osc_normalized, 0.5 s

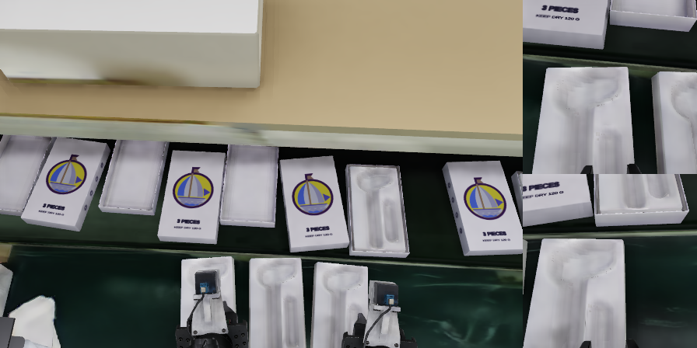R 135 -155 95, 72 -1 -69, -3 -100 -1, 22. L 141 90 96, 73 7 -68, 11 -99 1, 21. Camera -23 2 857, 48 3 -88, 5 -100 -1

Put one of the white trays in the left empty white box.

[0.003, 0.001, -0.068, -0.008, 0.003, 0.006, 0.55, 0.000, -0.005, -0.078, 0.006, 0.004, 0.001, 0.55]
